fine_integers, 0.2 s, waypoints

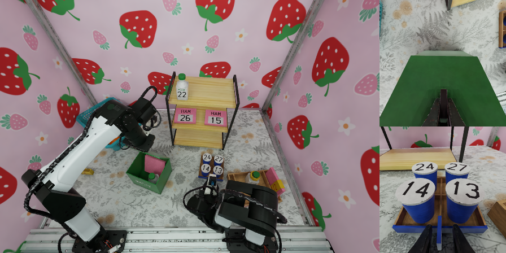R 236 -163 25, 95 -17 -26, -18 -98 1, 26. L 289 118 239, 16 -5 -99, -36 -93 -1, 9. Camera -52 -59 791, 63 0 -77, -1 -100 0
23553,-16319,2500,23989,-2053,18308,2567,28877,11780,23881,30525,-5756,2589,856

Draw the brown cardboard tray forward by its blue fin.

22517,-16997,2803,24152,-2030,18311,2602,28882,11777,23885,30449,-5835,2664,244
